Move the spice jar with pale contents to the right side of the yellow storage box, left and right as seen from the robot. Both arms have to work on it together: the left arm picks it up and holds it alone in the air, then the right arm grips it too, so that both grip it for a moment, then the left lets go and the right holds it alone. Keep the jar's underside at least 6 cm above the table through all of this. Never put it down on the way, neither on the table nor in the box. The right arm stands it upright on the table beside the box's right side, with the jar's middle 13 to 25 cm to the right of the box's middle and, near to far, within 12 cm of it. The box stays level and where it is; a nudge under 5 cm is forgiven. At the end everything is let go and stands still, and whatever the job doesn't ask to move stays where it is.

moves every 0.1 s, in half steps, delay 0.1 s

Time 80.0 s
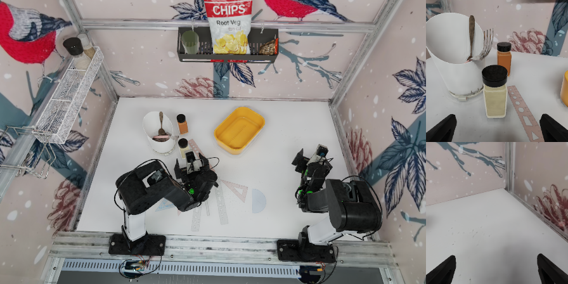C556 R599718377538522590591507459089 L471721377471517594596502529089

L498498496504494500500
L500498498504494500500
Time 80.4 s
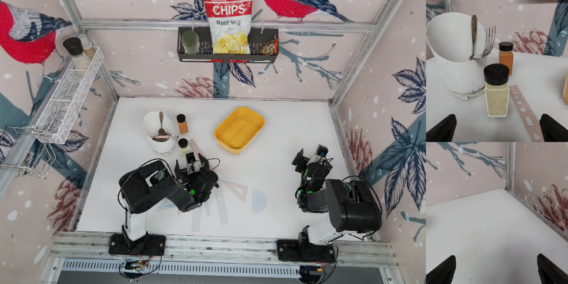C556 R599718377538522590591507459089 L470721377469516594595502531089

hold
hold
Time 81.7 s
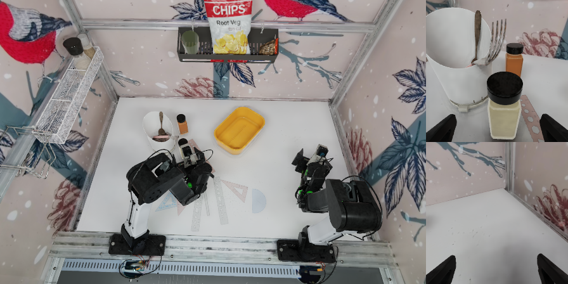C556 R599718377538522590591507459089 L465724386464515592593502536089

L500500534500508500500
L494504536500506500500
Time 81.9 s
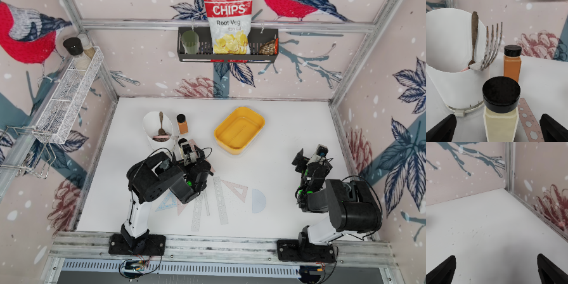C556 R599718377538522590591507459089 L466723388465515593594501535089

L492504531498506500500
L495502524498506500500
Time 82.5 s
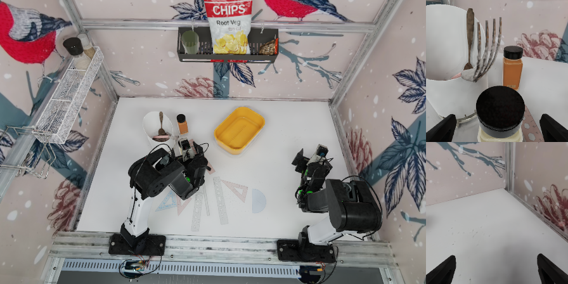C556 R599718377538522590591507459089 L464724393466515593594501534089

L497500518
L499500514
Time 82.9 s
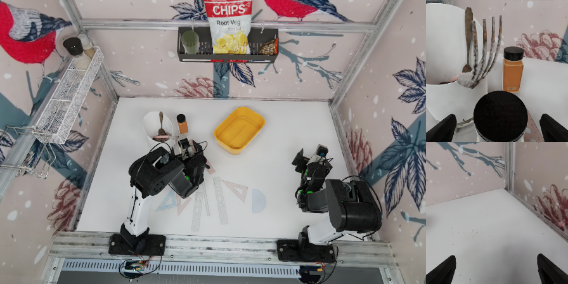C556 R599718377538522590591507459089 L464725395466515593594501534089

L498498508
L498498508
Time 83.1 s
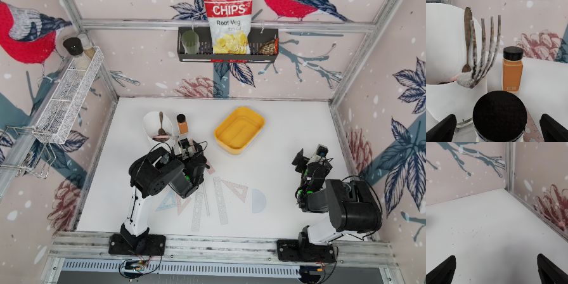C556 R599718377538522590591507459089 L464725395467515593594501534089

L498500506
hold
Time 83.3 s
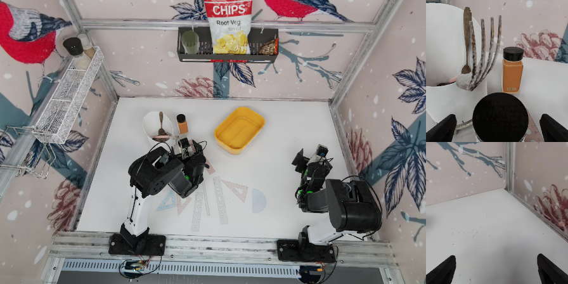C556 R599718377538522590591507459089 L463725396467516593594502533089

hold
hold
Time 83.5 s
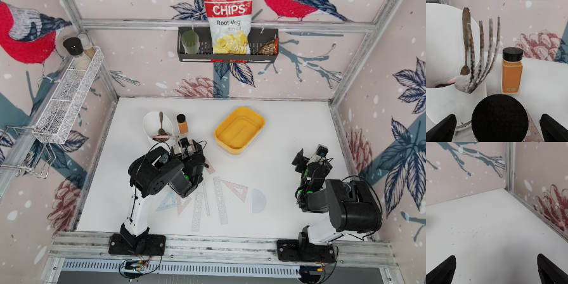C556 R599718377538522590591507459089 L463724396468516593595502533089

hold
hold
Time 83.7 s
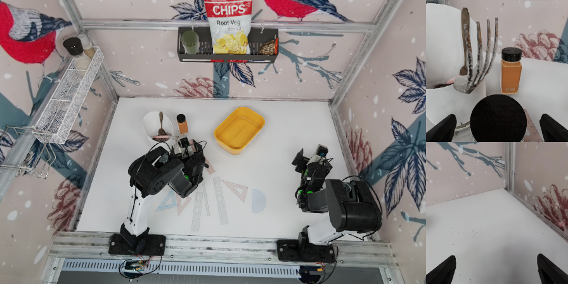C556 R599718377538522590591507459089 L464724396468516593595502532089

hold
L498500500500500500460
L498500500500500500460
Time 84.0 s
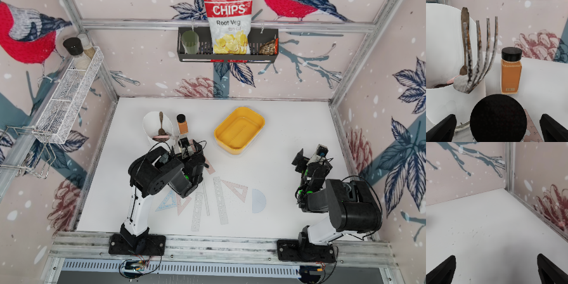C556 R599718377538522590591507459089 L464725396468516593595502532080

L500500498500500500460
L500500498500500500460
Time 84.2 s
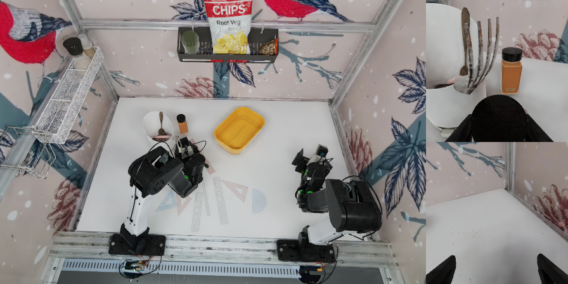C556 R599718377538522590591507459089 L463724396468515593595501532046

L500500498498500500460
L500500498498500500460
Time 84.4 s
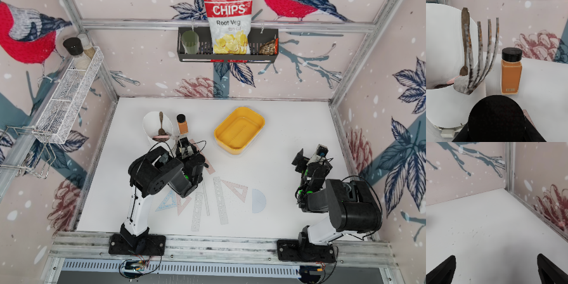C556 R599718377538522590591507459089 L463724396468515593595501532041

L500500498498500500460
L500500498498500502460
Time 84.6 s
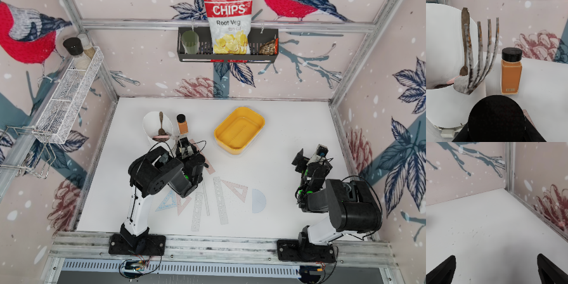C556 R599718377538522590591507459089 L463724396468515593595501532041

R490498501500492500500 L517486487
R478496499500484498500 L532472474
R460494498498474498500 L548454465500506502490
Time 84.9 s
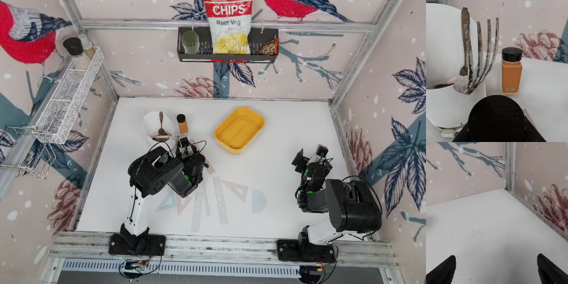C556 R599718377537523590592507460089 L464724396468516593595502532041

R448488499500464496500 L562436460502516498490
R456488501500468496500 L544434473506512494490
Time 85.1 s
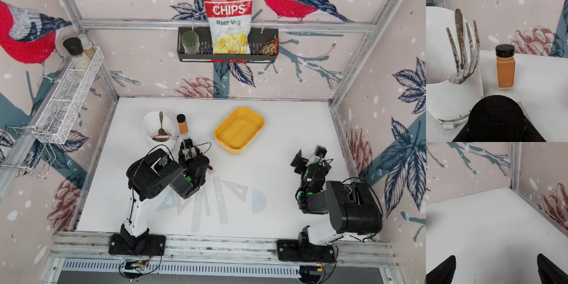C556 R596717377532522592594507465089 L468723393471518594596506528041

R448492501498462494500 L531438482508520492490
R438496500494456494500 L523452485506532494490
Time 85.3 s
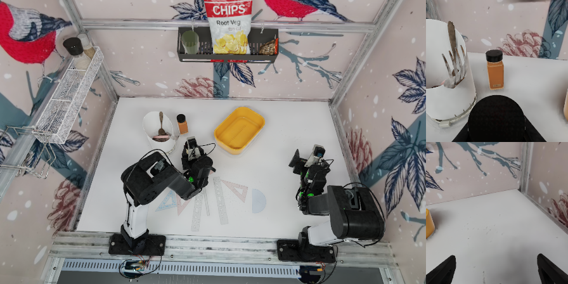C556 R593716377525521595596507473089 L472719391475518595597505524041

R430492498494450494500 L529458484504546496490
R426492496496448494500 L537444490508554492490
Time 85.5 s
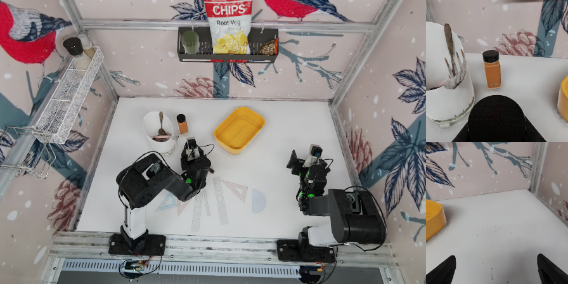C556 R589715377515522596598506483089 L473719389482520596598507517041

R422498497494446492500 L546428497511558487490
R420502497492444492500 L546424499513558485490
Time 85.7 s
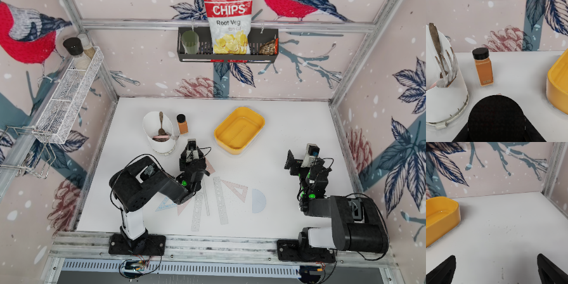C556 R584714377504522598600505495089 L475718387495522597600508504041

R420496497494444492500 L548424497513560485490
R420486499498444492500 L552426493513562487490
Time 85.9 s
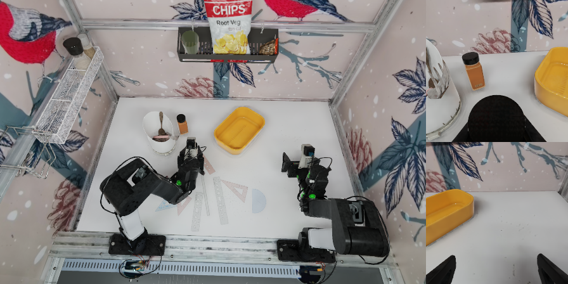C556 R578715376492524597600504508089 L476715387507523597599506491041

R420478501500444494500 L554428491513564487490
R420476501500442494500 L555430487511564489490
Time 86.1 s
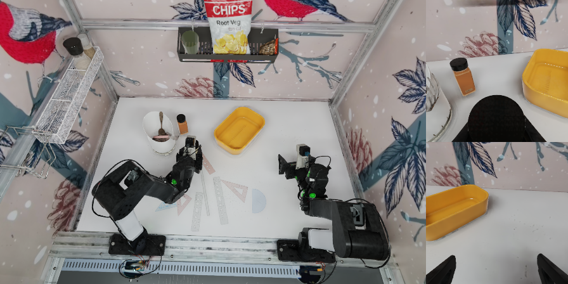C556 R573715376480526594598504520089 L478712387521523595597504478041

R420476499500442494500 L555436485511564491490
R420478497500442494500 L557436481511566491490
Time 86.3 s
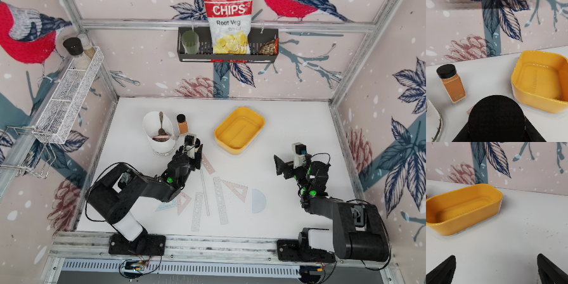C556 R568714376468527591595503532089 L481710387534523591594502465041

R418480495500442494500 L559438478511566491490
R417482493500440494500 L559434478513568489490
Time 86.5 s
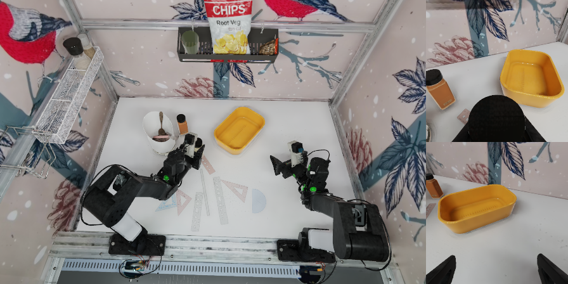C556 R563712376457527586590502544089 L483710386546524585588501453041

R413486491498440494500 L563424478515568489490
R415490489496440494500 L565414480519568487490
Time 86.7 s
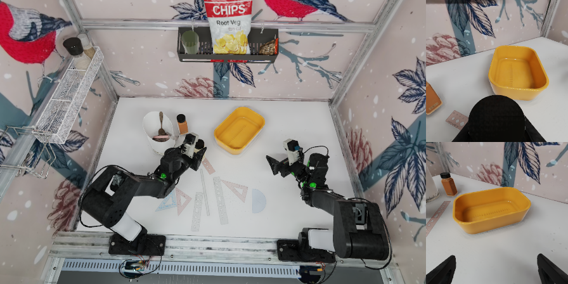C556 R558710376447527580583501555089 L486710384557527577581499441041

R415490487496440494500 L565410480519568487490
R417490485496440496500 L563414476519568487490
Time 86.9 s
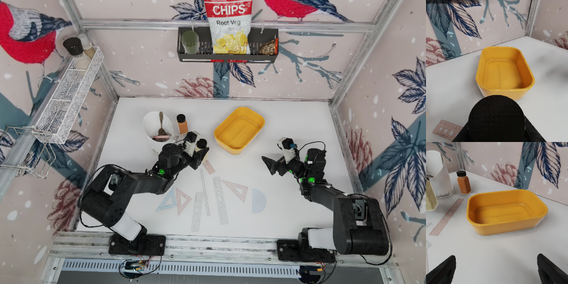C556 R552709376437528572575500566089 L489708383568526568571497430041

R419492483496440496500 L559422474519568487490
R419492481496440496500 L556434473517568489490
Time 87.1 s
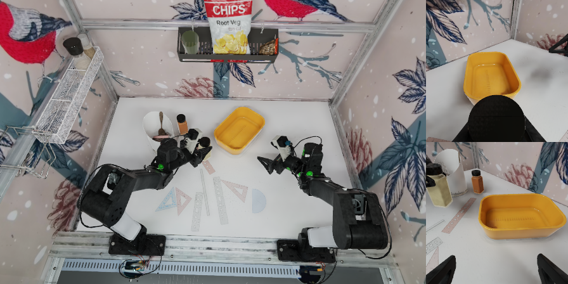C556 R546708376428530563566500575089 L493704383578524558560496420041

R421492479496440496500 L554446473515568491490
R421490479496440496500 L552450471513566491490
